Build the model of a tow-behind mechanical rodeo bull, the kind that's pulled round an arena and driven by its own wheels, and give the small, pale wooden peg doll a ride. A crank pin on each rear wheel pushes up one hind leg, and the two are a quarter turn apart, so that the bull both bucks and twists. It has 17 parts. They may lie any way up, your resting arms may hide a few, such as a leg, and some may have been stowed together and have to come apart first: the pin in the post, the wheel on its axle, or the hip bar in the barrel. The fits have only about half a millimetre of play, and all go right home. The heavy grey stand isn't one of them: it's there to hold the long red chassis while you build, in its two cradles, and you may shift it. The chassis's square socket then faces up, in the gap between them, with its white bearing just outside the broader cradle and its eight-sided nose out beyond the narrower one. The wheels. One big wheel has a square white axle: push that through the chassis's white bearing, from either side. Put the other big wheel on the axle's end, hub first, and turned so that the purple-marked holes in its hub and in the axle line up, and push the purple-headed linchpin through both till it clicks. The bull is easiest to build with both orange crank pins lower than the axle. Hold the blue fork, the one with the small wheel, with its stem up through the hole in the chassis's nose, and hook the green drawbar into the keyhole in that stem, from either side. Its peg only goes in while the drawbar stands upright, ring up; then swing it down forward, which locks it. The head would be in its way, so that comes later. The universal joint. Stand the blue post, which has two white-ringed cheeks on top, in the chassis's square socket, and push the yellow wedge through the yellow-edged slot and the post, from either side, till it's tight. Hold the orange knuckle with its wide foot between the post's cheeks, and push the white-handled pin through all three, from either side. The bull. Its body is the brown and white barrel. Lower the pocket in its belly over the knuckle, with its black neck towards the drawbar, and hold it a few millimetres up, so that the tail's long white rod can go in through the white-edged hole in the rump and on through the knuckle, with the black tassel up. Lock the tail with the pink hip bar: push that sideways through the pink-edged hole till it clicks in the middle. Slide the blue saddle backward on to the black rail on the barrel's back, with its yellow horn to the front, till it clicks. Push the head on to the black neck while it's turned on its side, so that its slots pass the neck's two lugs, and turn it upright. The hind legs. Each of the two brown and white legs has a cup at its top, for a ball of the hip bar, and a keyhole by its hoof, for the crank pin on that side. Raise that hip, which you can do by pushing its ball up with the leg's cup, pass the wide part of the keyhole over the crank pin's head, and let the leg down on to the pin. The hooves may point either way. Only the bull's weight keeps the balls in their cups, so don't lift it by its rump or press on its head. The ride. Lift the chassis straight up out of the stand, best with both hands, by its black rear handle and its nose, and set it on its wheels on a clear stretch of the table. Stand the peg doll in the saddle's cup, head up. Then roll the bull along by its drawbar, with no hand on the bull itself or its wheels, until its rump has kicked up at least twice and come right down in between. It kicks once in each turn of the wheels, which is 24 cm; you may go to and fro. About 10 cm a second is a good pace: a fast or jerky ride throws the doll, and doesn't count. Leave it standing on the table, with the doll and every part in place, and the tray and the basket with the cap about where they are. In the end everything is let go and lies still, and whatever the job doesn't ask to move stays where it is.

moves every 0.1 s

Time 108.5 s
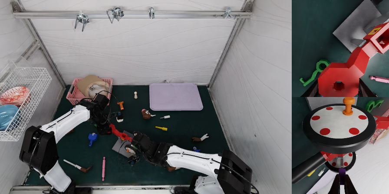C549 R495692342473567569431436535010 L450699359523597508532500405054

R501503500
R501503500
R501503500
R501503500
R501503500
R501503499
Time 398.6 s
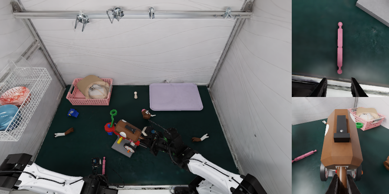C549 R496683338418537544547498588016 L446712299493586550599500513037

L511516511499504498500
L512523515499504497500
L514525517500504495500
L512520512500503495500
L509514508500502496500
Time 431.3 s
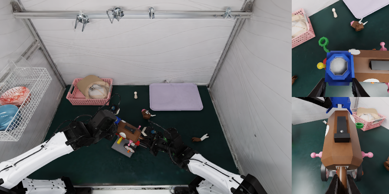C549 R496683338418537543546498589016 L462666348517572568588519457041

L526500497507503492490
L517497498503499493490
L511497500502498495490
L509497500501499496490
L509496500501500497490
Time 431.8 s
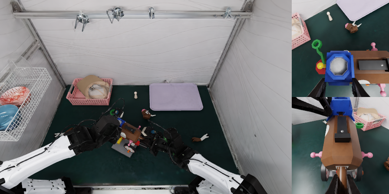C549 R496683338418537543546498589016 L466668346521570569587518455041

L508496501501500497490
L508496500501500497490
L507495500501500497490
L507495500501500497490
L506495501501500497490
L505495501501500497490
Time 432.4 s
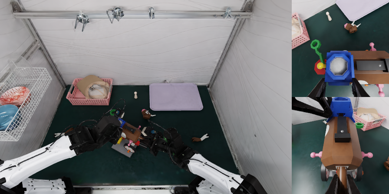C549 R496683338418537543546498589016 L466668346521570568587518455041

L504495502
L504495501
L504494502
L503495501
L503494502
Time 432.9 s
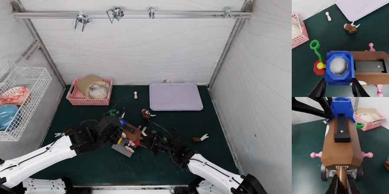C549 R496683338418537543546498589016 L467668346521570568588517455041

L502495501
L502495501
L501496501
L500497501
hold
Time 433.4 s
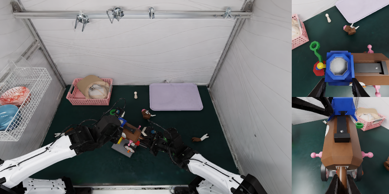C549 R496683338418537543546498589016 L468667346523569569588516455041

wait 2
L498500500502499501490
L497501501504498502490
L498503500503499502490
L498506499
L497508498
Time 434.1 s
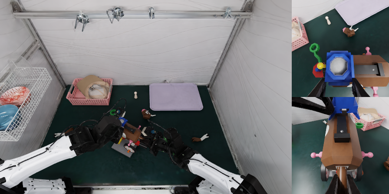C549 R496683338418537543546498589016 L469666346524567570588516455041

L495510497
L494510498500498503490
L494510498500498503490
L495508498500498503490
L496509497500498503490
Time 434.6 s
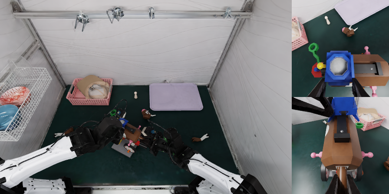C549 R496683338418537543546498589016 L470666346524567570588516455041

L497509497500498503490
L498510497500497503490
L498510497499497504490
L499511498499498504490
L498510499499498504490
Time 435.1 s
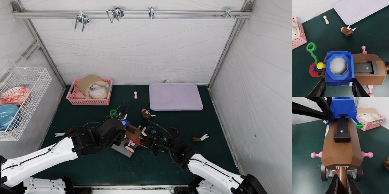C549 R496683338418537543546498589016 L471667344524567570588516455041

L497508499500499504490
L496507499500499504490
L496507500500499504490
L495507500500499504490
L495507500500499504490
L496507500500499504490
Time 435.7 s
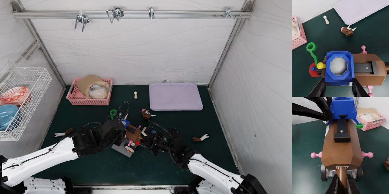C549 R496683338418537543546498589016 L471667344523567571588517455041

L496507499499499503490
L496506499499500503490
L496507499
L497506499
L497506499
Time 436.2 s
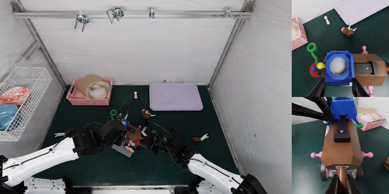C549 R496683338418537544546498589016 L471667344523566571588517456041

L497506498
L497506498
L497506498
L497506498
L497506498
L496504499497501502490
L495502500496502502490
L493500502497502501490
L490498504497502501490
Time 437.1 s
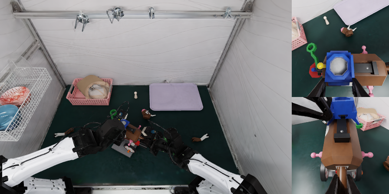C549 R496683338418537544547498588016 L471667345524567570587516454041

L488497505
L486497506499500501490
L487498505
L488500505501498500490
L490501504
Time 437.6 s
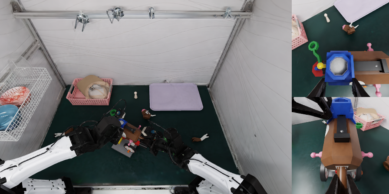C549 R496683338418537544547498588016 L468668346524569569587517453041

L495497504502498498490
L495499503
L495500502500498500490
L495500502
L495500502
L495500502
L495500502
L495500502
L495499502
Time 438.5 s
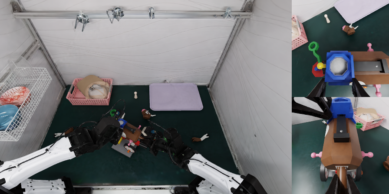C549 R496683338418537544547498588016 L468668346524568569587517454041

L496499502
L497499502
L498499501
L498499501
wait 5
L501500499
L502500498501499500490
L503500497
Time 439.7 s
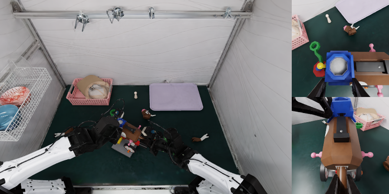C549 R496683338418537544547498588016 L467668347523568570588516455041

L504501497
L506501496
L507501496
L509502496
L510502495
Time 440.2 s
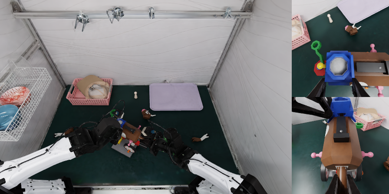C549 R496683338418537544546498589016 L467668346521567571589518457041

L511502495
L513502495
L515502494
L516502493498503498490
L516503493498504498490
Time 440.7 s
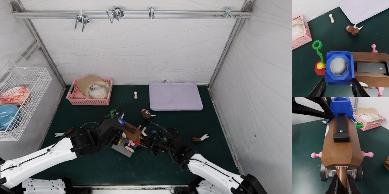C549 R496683338418537544546498589016 L467668346519566572590519460041

L516503494498505498490
L516503494498505498490
L516503494498505498490
L516503494498505499490
L515503494498505498490
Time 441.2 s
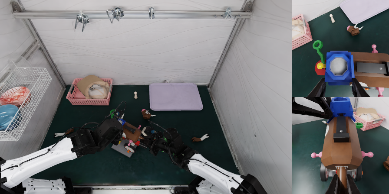C549 R496683338418537544546498589016 L467668346518566573590520460041

L515503494498506498490
L514503494497505498490
L513503494497505498490
L511503494497505498490
L507502496498504498490
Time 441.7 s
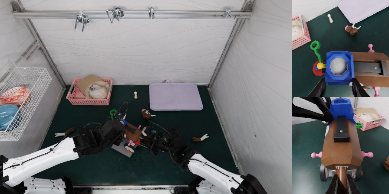C549 R496683338418537544547498588016 L469669345519567572589520458041

L505502497498503498490
L505502497498503498490
L505502497498503498490
L505502497498502498490
L505502497498502499490
L505502497499502499490
L505501497499502499490
L504502497499502499490
L504502497499502499490
L504501497499502499490
L504501497499502499490
L503502498498506499490
L502502499498510499490
L500503498497508500490
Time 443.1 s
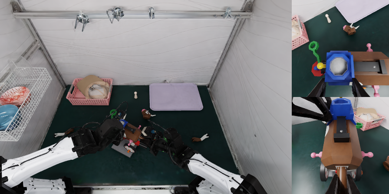C549 R496683338418537544547498588016 L469669345523568570587518454041

L497504497498504500490
L495503499
L494503499
L496502499499499500490
L499501499500499499490
L500500499500498499490
L501500500501497499490
L502500499501497499490
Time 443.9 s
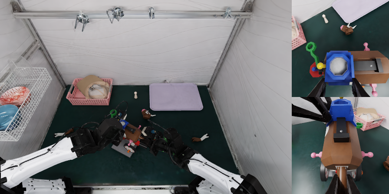C549 R496683338418537544547498589016 L470669345525568569586517452041

L503501498501497499490
L502501498501498500490
L501501499500499500490
hold
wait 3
L501499500502497500490
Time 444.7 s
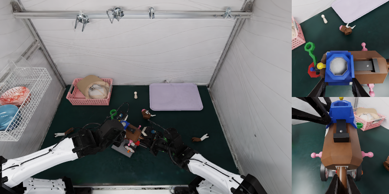C549 R496683338418537544546498589016 L471669344525568569586517452041

L503499500504495500490
L506500497503496500490
L506501497501496500490
L506501498501496500490
L506501497501497500490
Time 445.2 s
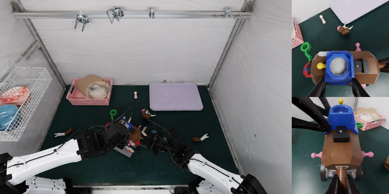C549 R496683338418537544546498589016 L475670342524567570587518453041

R500498500501500501490 L507501497
R499496501 L508500497500499499490
R499496501502500501490 L508500497
R499495501 L509501496
R499494501502500502490 L509501496
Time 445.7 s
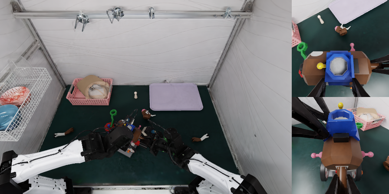C549 R496683338418537544547498588016 L478671340524567570587517454041

R499494501502500502490 L508501496499500499490
R499494501 L505500497499501499490
R499495501 L506500497
R499495501 L506500497
R499495501 L506500497
R499495501 L506500497
R499495501 L506500497
R499495500 L506500497
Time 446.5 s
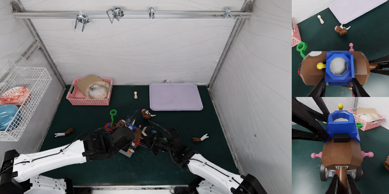C549 R496683338418537544547498588016 L479671340524567571587518454041

R499495500 L506500497
R499495501 L506500497
R499495501 L505500497
R499495501 L505500497
R498495500 L505500497
R498495500 L505500497
R499495501 L505500497
R499495501 L505500497
R499495501 L500499500500500500490
R499496501 L496499503501498501490
R499496501 L497499503501499500490
R499496501 L498500502500500500490
R499496501 L498500502500500500514
R499496501 L498500502500500500513
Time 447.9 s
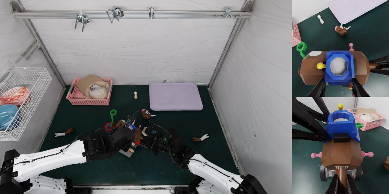C549 R496683338418537544546498589016 L480672339524568569586518453047

R498496500 L498500502500500500512
R499496501 L496492506504497499500
R500496502 L497489507505497498500
R500496502 L497489507505497498500
R500499500500500499490 L497489507505497498500
R501502498498500498490 L498490506504498498500
R501501499498500499490 L488482492503496500500
R501499501499501499490 L478475479503495503500
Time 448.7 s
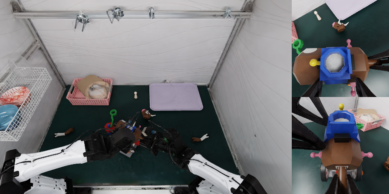C549 R496683338418536544546498589016 L479673337523570568586518452053

L481461478503502506500
L488449486503510508500
L499433511505523511506
L507425528508535516506
L516433543513544516500
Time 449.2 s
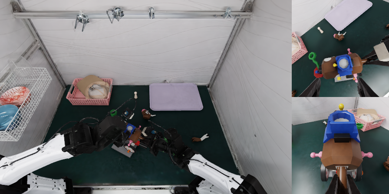C549 R496683338418537544546498589016 L478647339534566567574526438058

L526450546516551517500
L527485544515550517500
L528502544515546514500
L525516541514544512500
L523521540514543511500
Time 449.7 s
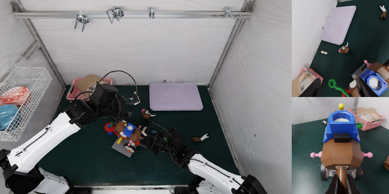C549 R496682338418537544547498588016 L482644360551565556532546417058

L520528539512542513500
L518532538511541514500
L517530537510541513500
L515525537510541512500
L513529537511541511500
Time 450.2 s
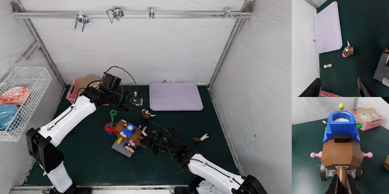C549 R496682338418538544547498588016 L486660379558572538484556419058

L512539536510541512500
L511552534509536511500
L511559535509531510500
L509563528507525507500
L510561527507520505500
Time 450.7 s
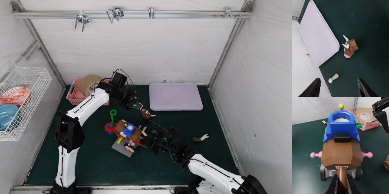C549 R496682338418538544547498588016 L488683394558578523448557436058

L509560524506517503500
L509561523506515502500
L508553518503510501500
L507543513500506500500
L506525506498502499500
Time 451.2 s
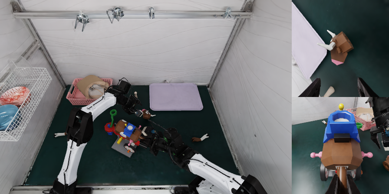C549 R496682338418538544547498588016 L490705401556581519437556445058

L505512500496500498500
L504504499497500498500
L504503499497500498500
L504503499497500498500
L504503499497500498500
L504503499497500498500
L504503499497500498500
L503503499497500498500
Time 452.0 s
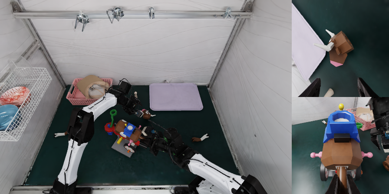C549 R496682338418538544547498588016 L491706401556581518438556445058

L502504498497500499500
L501504497
L500502497
L500501498
hold
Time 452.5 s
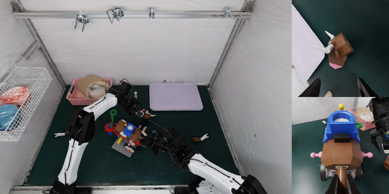C549 R496682338418538544547498588016 L491707401557580517438555444058

hold
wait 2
L510505503501500498500
L521510507502500496500
L524519509502499497500
L525524509
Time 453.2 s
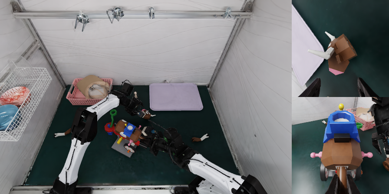C549 R496682338418538544547498588016 L495712402558580516439555443059

L519519506
L512512506502500499500
L506503506
L504499506503500500500
L503498504
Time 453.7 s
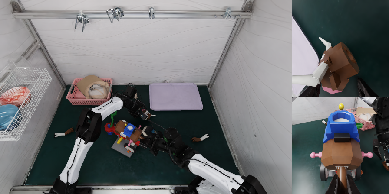C549 R496682338418538544547498588016 L499717402558580515439555443059

L503499504
L502500502
L502501502
L501501501
L501501501
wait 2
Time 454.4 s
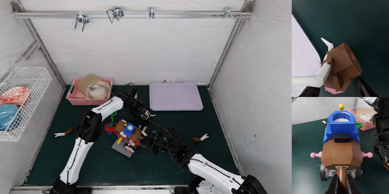C549 R496682338418538544547498588016 L499717402559580515439556443059

L500501502
L499501502
hold
hold
hold
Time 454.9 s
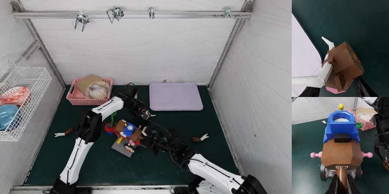C549 R496682338418538544547498588016 L499717403558580517439556444059

hold
hold
L501500500500501498460
L503498501501501497460
L502500500500501498461
L500501498500501499465
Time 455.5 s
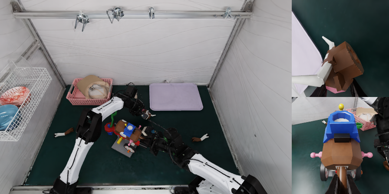C549 R496682338418537544547498588016 L500717403559579518440557444036

L500501497499501499465
L500501497499501499465
L499501497
L499501497
L499501497
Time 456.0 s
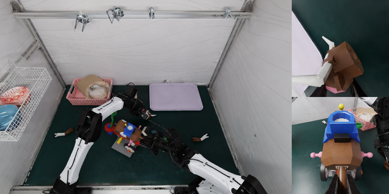C549 R496682338418537544547498588016 L500717403559579518440558445036

L499501497
L499501497
L499501497
L499501497
L499501497
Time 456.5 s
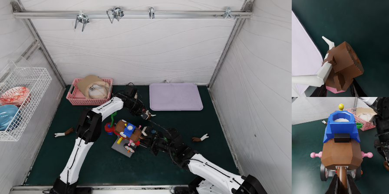C549 R496682338418537544547498588016 L500717403560578517440558445036

L499501497
L499501497
L499501497
L493482493496498503490
L487464489493497505490
L477439486491488507490
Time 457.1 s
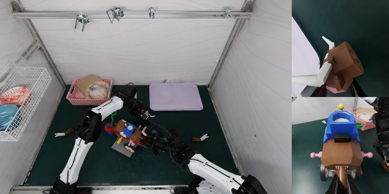C549 R496682338418537544547498588016 L498716400557581512438552441036

L470416487494479507490
R501500501503501499490 L465402489498474507490
R501500503505502498490 L462395491502471506490
R501500503507502497490 L454407489501467508490
R501499502508502497490 L447422486500463511490
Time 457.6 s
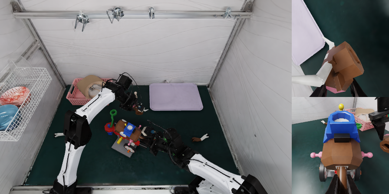C549 R496682338419537546548495588016 L484689392541589519452539421036

R501500502508502496490 L442437481498459512490
R502500501508502496490 L439443478498456512490
R502500501508502497490 L439449474500456511490
R503500501508502497490 L439456471500457511490
R503500500507501498490 L440466466499458511490
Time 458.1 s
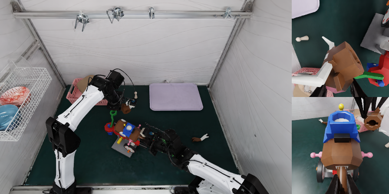C549 R496682339421538549548488587016 L464674381514596525488527404036

R503501498506501498490 L441473465499458511490
R502501497504500499490 L448480465502458508490
R502502496502500500490 L455482467505458506490
R503502497 L461486464503458509490
R503502497 L464489461498458513490
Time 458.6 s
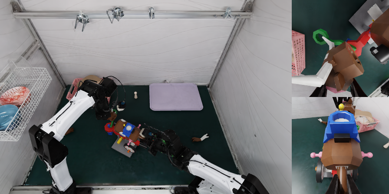C549 R495682339422538550548486586016 L446672364490598518530521407036

R503502497 L485494472501474507490
R503502497 L500499484504489500490
R502502497 L507497492507497498490
R501502498 L509490499509499496490
L510485504510499496490
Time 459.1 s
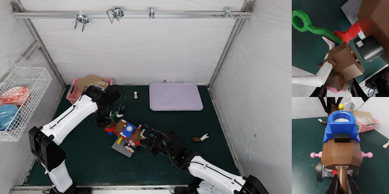C549 R496682338422537550549486586016 L445675355482598512540518410036

L507486505509499497490
L504487506508499497490
L502487507508499498490
L501487507508499497490
L502486507508499497490
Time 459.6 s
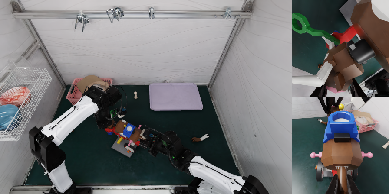C549 R496682338422536550549485586016 L447675354482598512539518410036

L502486508508499497490
L502485508508499497490
L501486508507499498490
L501489507506499498490
L501492506505499499490
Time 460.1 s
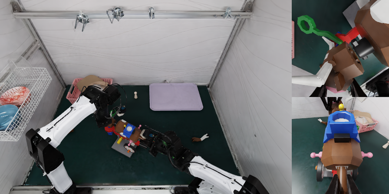C549 R496682338422536550549485586016 L447673355485597517540522411036

L500496503
L500498502
hold
hold
hold
